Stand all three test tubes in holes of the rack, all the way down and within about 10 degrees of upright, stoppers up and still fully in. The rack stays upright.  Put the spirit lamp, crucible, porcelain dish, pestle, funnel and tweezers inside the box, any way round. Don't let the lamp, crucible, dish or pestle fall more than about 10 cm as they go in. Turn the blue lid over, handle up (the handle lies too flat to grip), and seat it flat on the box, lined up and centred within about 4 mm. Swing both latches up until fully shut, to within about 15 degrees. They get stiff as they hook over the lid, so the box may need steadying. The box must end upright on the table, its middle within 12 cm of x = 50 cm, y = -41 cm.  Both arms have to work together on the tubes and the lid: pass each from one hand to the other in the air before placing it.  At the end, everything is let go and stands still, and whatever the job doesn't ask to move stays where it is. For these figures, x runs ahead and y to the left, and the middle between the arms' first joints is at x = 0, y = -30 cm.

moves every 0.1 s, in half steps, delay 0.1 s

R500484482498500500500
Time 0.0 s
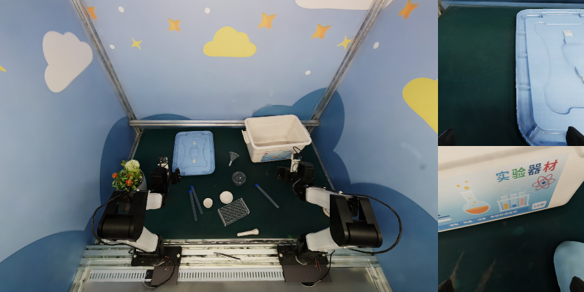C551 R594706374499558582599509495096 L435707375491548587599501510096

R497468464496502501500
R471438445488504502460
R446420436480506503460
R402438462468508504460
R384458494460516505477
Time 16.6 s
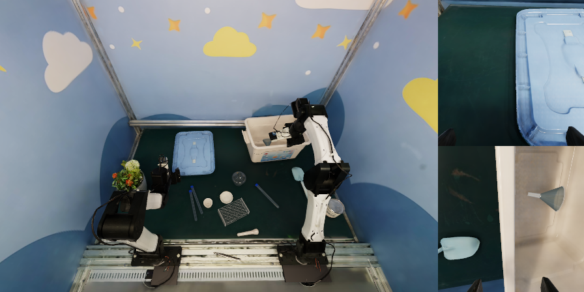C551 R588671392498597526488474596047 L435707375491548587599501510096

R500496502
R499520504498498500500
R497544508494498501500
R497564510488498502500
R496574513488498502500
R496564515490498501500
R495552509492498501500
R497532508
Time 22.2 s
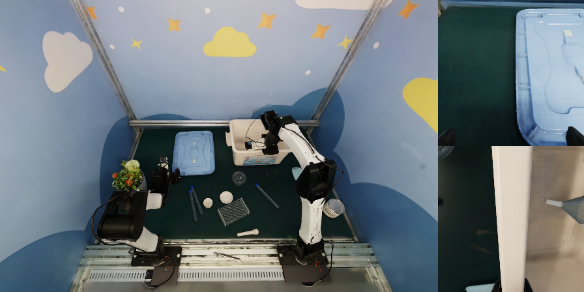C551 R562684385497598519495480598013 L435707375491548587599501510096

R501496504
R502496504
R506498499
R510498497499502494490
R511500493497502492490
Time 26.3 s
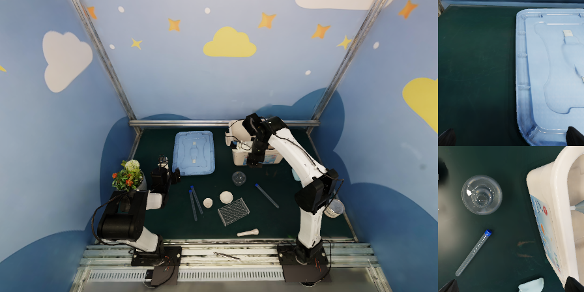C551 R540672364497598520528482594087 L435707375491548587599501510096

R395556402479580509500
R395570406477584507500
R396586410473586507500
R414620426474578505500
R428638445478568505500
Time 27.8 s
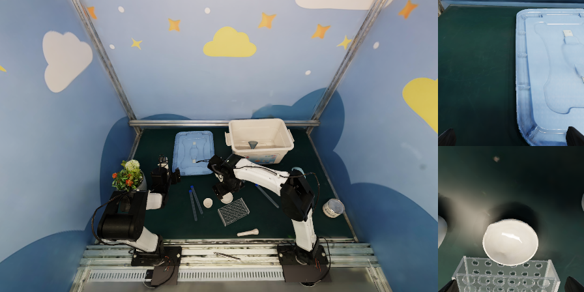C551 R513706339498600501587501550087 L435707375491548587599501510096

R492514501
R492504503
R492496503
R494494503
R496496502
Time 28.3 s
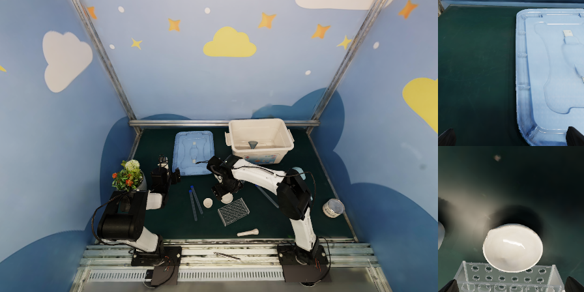C551 R512708339498600500587501550087 L435707375491548587599501510096

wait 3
R504502498
hold
R504524499
R504546499
R506566499
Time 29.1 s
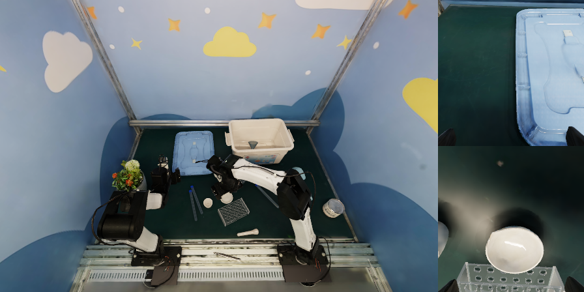C551 R512708339497600501587502550087 L435707375491548587599501510096

R508578499
R504564501
R501548504
R501530504
R504524503
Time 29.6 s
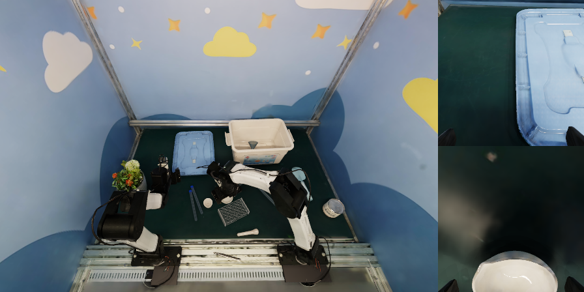C551 R512719339498600500587501550087 L435707375491548587599501510096

R506518501
R510516499
R512514497
R512514497
R512514497
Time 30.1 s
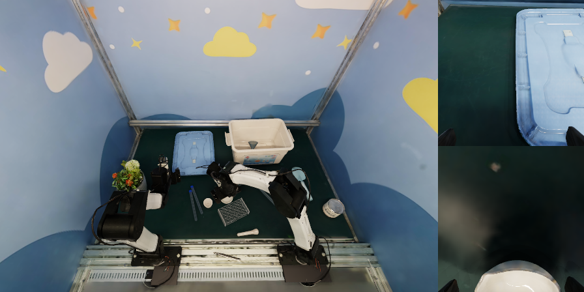C551 R511720340497600501587502550087 L435707375491548587599501510096

R514514496
R511512495
R506506497
hold
hold
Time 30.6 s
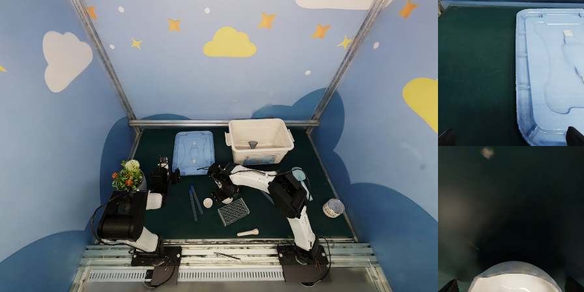C551 R512721339498600500587502550087 L435707375491548587599501510096

hold
R500500500502500500495
R500500500502500500495
R500500500500500498490
R502498500500500498490
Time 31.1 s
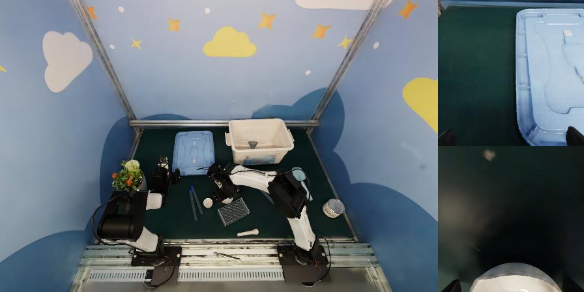C551 R512721339498600500586502550081 L435707375491548587599501510096

R502498500500500498490
R500496500500500500490
R500496500500500500490
R500496500500500500490
R500496500500500500490
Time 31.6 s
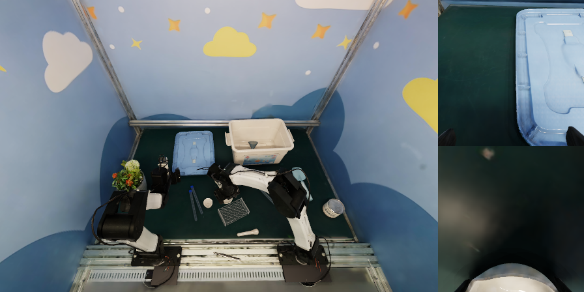C551 R512722339498600500586502550064 L435707375491548587599501510096

R500496500500500500495
R500496500500500500495
R498470496502502502495
R495444495505502505505
R491396489507506511500
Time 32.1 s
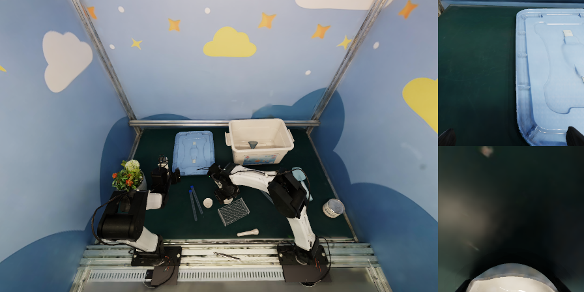C551 R513722338499600499586501550064 L435707375491548587599501510096

R482350486515506520500
R476312485519508526500
R477300479520508528500
R492308487517512526500
R509320493515512524500
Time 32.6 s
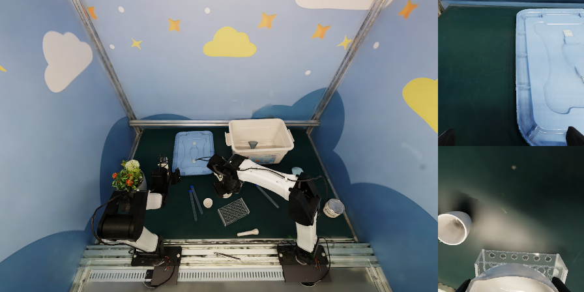C551 R509695337488599507587507548064 L435707375491548587599501510096

R535338522517516522500
R554348546519520522500
R581380581520526518500
R596410605522530511500
R601446616523526507500
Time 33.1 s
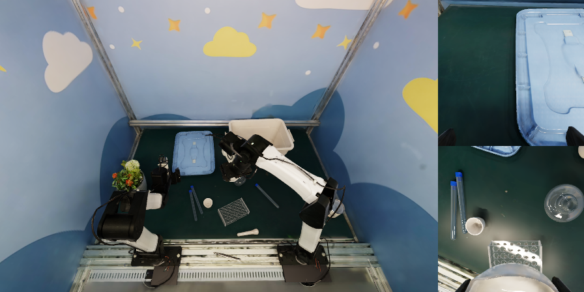C551 R518669345479596518592513538064 L435707375491548587599501510096

R598468621523522505500
R593482627525516503500
R588488636527514505500
R581496643529514504500
R577500649529514504500
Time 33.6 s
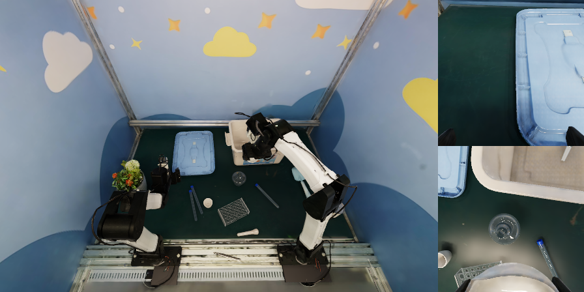C551 R541667367484595528597510521064 L435707375491548587599501510096

R576500652531512504500
R576494654531512504500
R578498651533514506500
R578506651533516506500
R567542633521512503500
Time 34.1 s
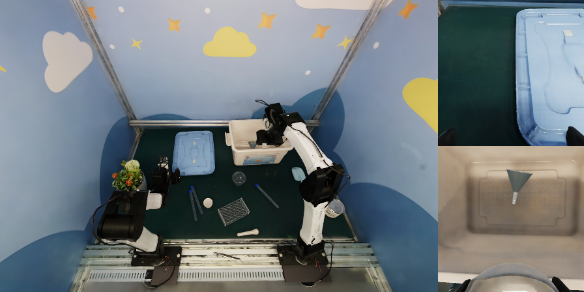C551 R561672393490592538599508508064 L435707375491548587599501510096

R554568622510508501500
R527602589498502500500
R510624561488500500500
R492628535482496500500
R488626530482496500500
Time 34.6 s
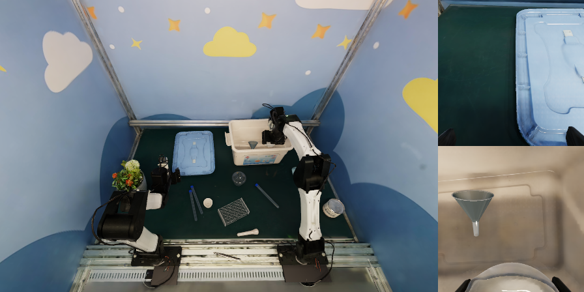C551 R572695408495595531600505500064 L435707375491548587599501510096

R489602526488498500500
R490582519490498501500
R492550517496498502500
R491528521500498502500
R492512519
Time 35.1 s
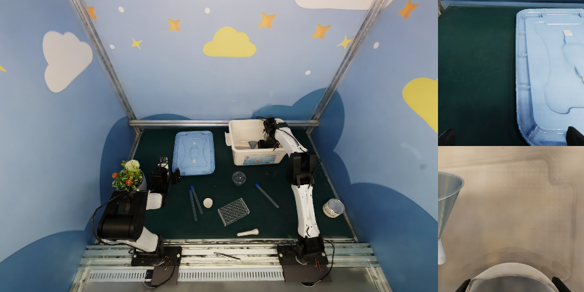C551 R572717408497599517600504500064 L435707375491548587599501510096

R492508517
R494504513
R494502513
R494502513
R494502513
R494502513
R494502513
R493502511
R495502509
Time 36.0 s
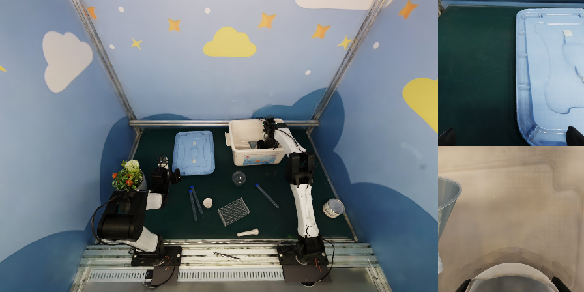C551 R572718410496598517600504500064 L435707375491548587599501510096

R495502505
R496504501
R498504498
R498504496
R499504496
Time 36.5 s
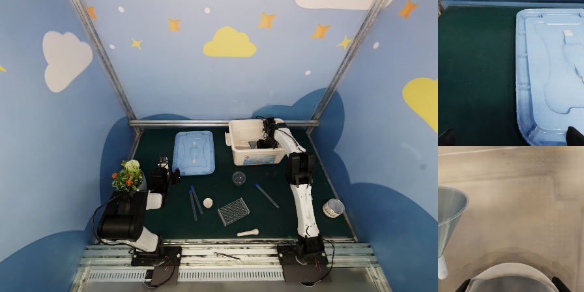C551 R571718411495598519600505500064 L435707375491548587599501510096

R499504496
R499504496
R499502496
R499502496
R499500496
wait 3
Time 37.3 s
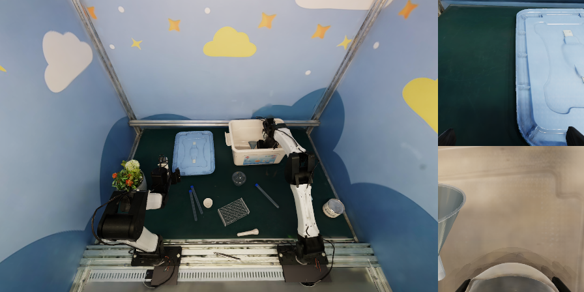C551 R571718411495598518600505500064 L435707375491548587599501510096

R498498498498500500516
R500498500498500500516
R500496500500500500511
R501494504
R499492506
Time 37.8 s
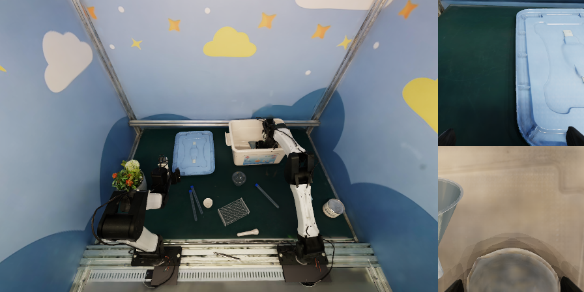C551 R571719410496598517600504501079 L435707375491548587599501510096

R499492506
R499468506508500501500
R499442506514500502500
R499394506523500503500
R501346504533500504500
R499302508543500507500
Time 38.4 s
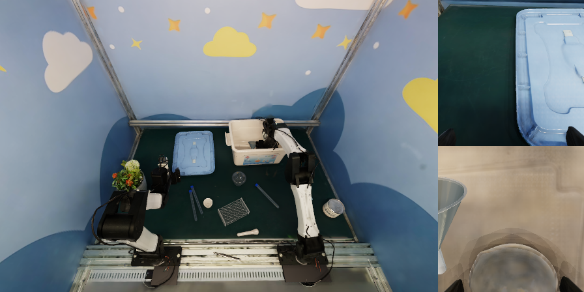C551 R571715410495598519600505501079 L435707375491548587599501510096

R497284504549500506500
R480298488549498508495
R464322468545496506495
R434364440531480504493
R412388424522464499495
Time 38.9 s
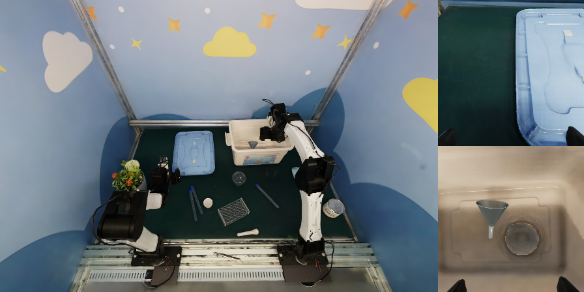C551 R567681407490590543600508505074 L435707375491548587599501510096

R398420410516456498500
R394446394510454497500
R393460387507454495500
R393458389510456497500
R393456391510456497500
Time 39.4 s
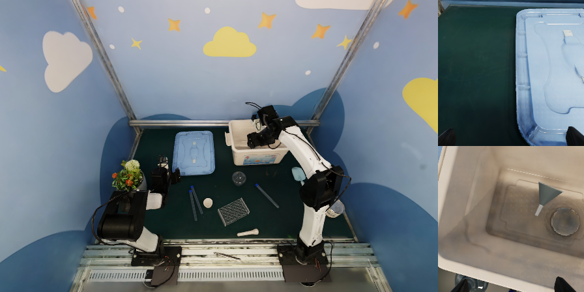C551 R545670387480588542594505534070 L435707375491548587599501510096

R397456390510456497500
R399458390508458497500
R403464385505458495500
R405468385505458495500
R407466387507458495500
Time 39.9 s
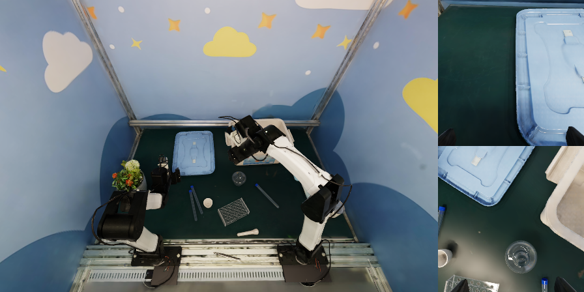C551 R520666364469589534577503563070 L435707375491548587599501510096

R408470391510456497500
R404476397510454499500
R410510407507452493500
R413544416502450488500
R429596436492458469500
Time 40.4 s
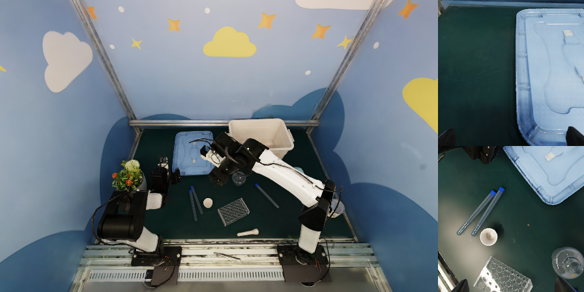C551 R499665340462590523551500586070 L435707375491548587599501510096

R443630451484468456500
R466642472482476452500
R490642483482480452500
R509618495487484459500
R514596500490488469500
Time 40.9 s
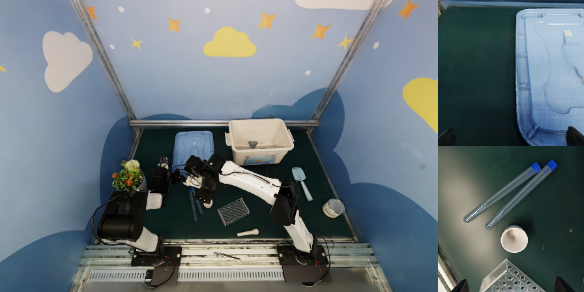C551 R488692330485599505532500595070 L435707375491548587599501510096

R512566500495490478500
R510546503498492482500
R507524505501494490500
R506510503501496492500
R510502501501498494500
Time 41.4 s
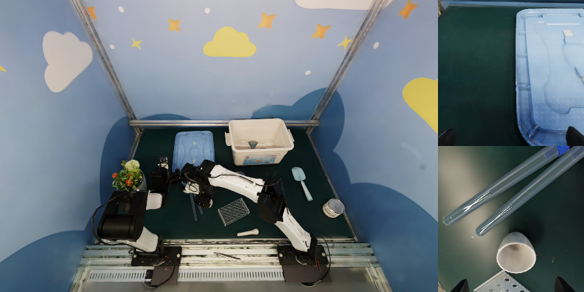C551 R488705330496600499527502596070 L435707375491548587599501510096

R510500503
R510504501
R510504501
R508504501
R506504501
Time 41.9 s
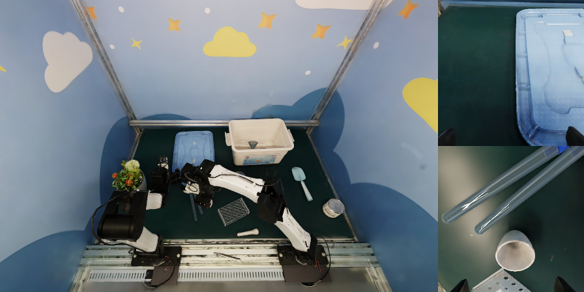C551 R488704330497600500526501597070 L435707375491548587599501510096

R504504501
hold
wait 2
R500522502
R501546504
R503564506
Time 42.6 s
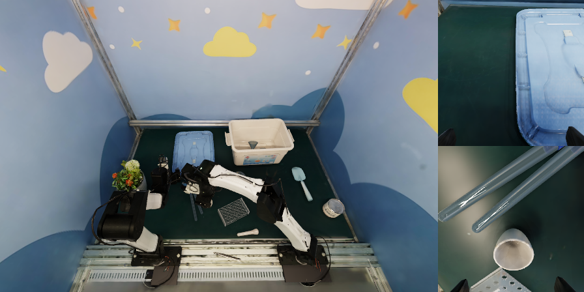C551 R489706331499600500526500597070 L435707375491548587599501510096

R501572506
R495556511
R491544511503502506500
R493532511
R497526508
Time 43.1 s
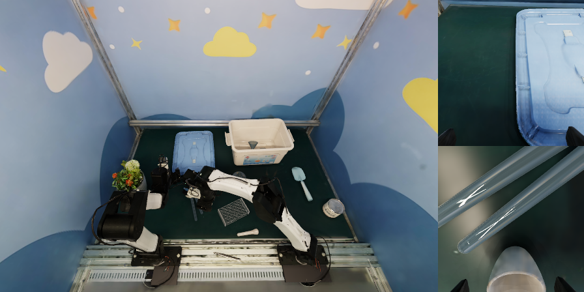C551 R490716330500600499525501597070 L435707375491548587599501510096

R499518508
R503516506
R503512506
R505512505
R507512505
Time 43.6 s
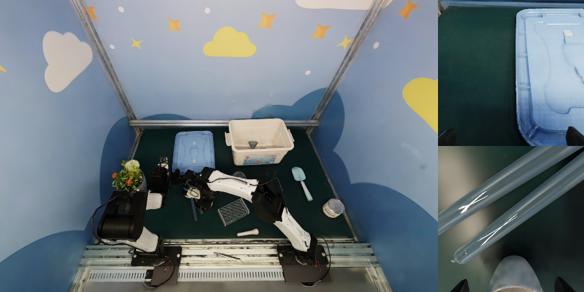C551 R489717331498600500525500597070 L435707375491548587599501510096

R507512505
R506510503
R502506502
hold
hold
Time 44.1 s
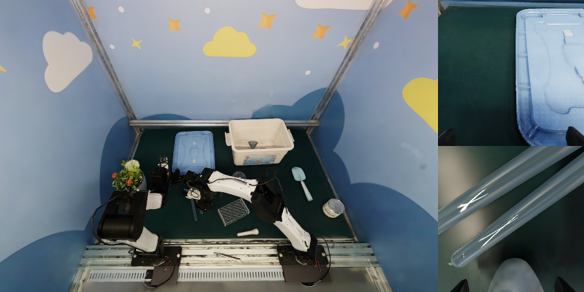C551 R489718331498600500525500597070 L435707375491548587599501510096

hold
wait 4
R502500500500500500495
R502500500500500500495
R502500500500500500490
R500498500500500500490
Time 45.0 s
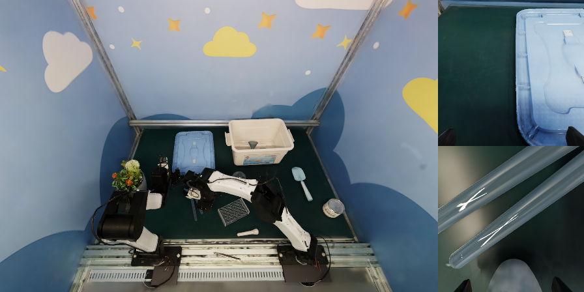C551 R489719331498600500525500597064 L435707375491548587599501510096

R498498500500500500490
R498498500500500500490
R498498500500500500490
R498498500500500500490
R498498500500500500490
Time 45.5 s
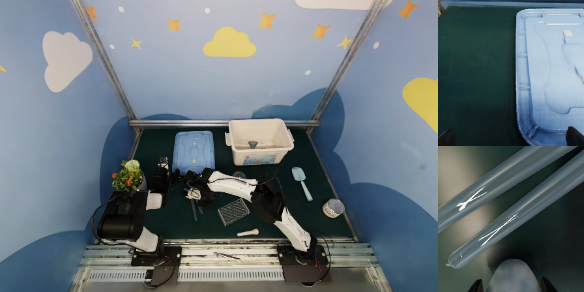C551 R489719331499600500525500597045 L435707375491548587599501510096

R498498500500500500490
R498498500500500500495
R498498500500500500495
R498470500503502506495
R498444500503506512505
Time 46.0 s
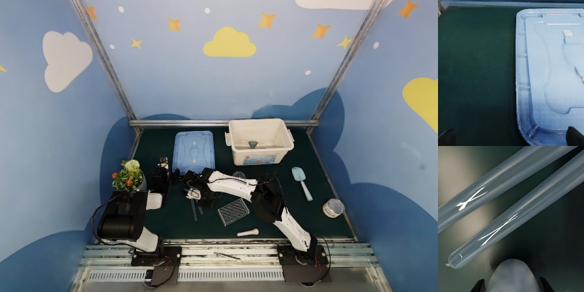C551 R489719331499600500525500597042 L435707375491548587599501510096

R498396500509510521500
R498346500512514529500
R500302502517518538500
R502286504517522542500
R510290515518524544500
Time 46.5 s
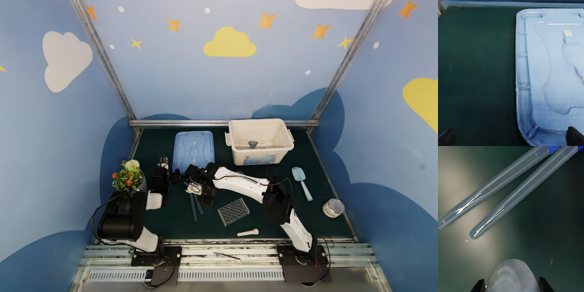C551 R489702331489599505531499595042 L435707375491548587599501510096

R517300524518526546500
R542322545518532544500
R558334563518538544500
R576360587517548538500
R587382602514558532500
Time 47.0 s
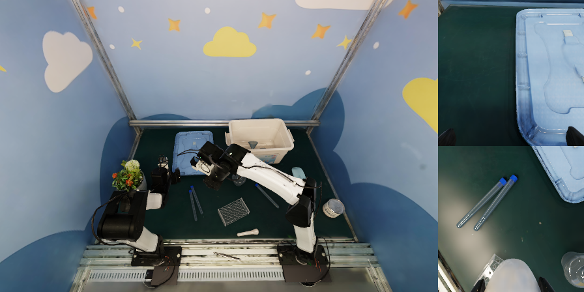C551 R496672340470593519549498587042 L435707375491548587599501510096

R595416611512558529500
R599440614511558525500
R602456618513554523500
R598466619515552522500
R596472621517548522500
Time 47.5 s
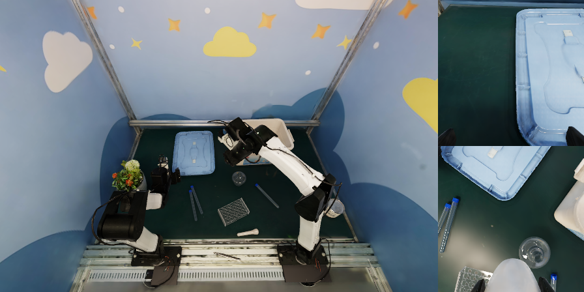C551 R517665363472590532578502562042 L435707375491548587599501510096

R592472623519548522500
R590474626519546522500
R589480630519546522500
R584490637519548520500
R582490641519548520500
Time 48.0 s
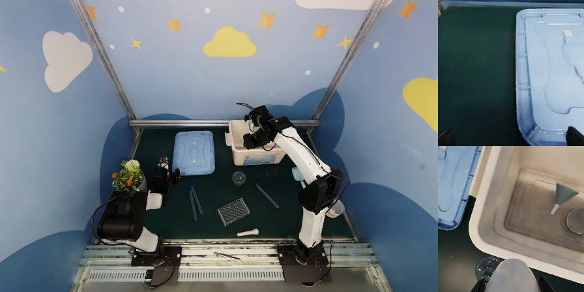C551 R541666386479588544594506533043 L435707375491548587599501510096

R575512630514546518500
R570534620510544515500
R547576587497530506500
R526604565486518500500
R507616539481508496500
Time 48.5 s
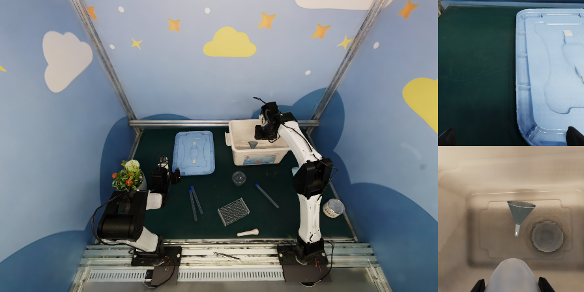C551 R557680406489589544599510505043 L435707375491548587599501510096

R495618523479502497500
R495594511484502498500
R496572513488502500500
R494540515496502501500
R492520517500502502500
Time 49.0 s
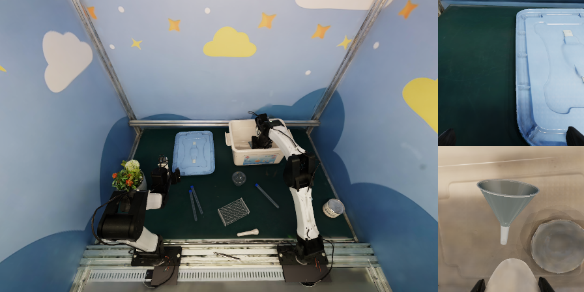C551 R558706408494596526600506502043 L435707375491548587599501510096

R494504513
R494496513504502501500
R494490513
R494490513506500503500
R495490511506500503500
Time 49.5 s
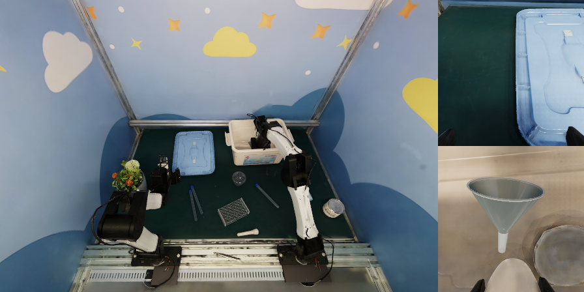C551 R558710409494597524600506501043 L435707375491548587599501510096

R495488509506500503500
R495488509506500503500
R495488509506500503500
R495490509
R497490506
R499490504
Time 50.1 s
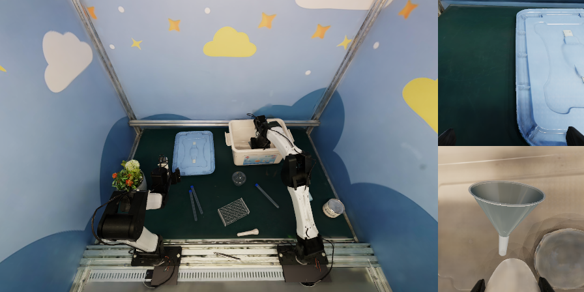C551 R558710409494597525600506501043 L435707375491548587599501510096

R500490502
R498486502
R498486500
R498486500
R500486500
R500488500502500500516
